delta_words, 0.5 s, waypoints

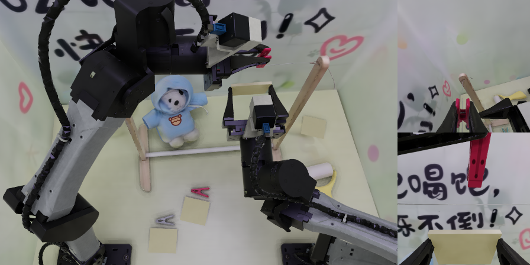R 100 465 296, -5 -22 97, 100 -5 4, 75. L 98 355 295, 98 13 12, 6 39 -92, 15. Camera 872, 0 91 41, 100 0 0

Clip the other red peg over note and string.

R left 2 up 3 tipaway 1 ccw 1 close 5 L left 2 up 2 near 2 tipaway 0 close 5
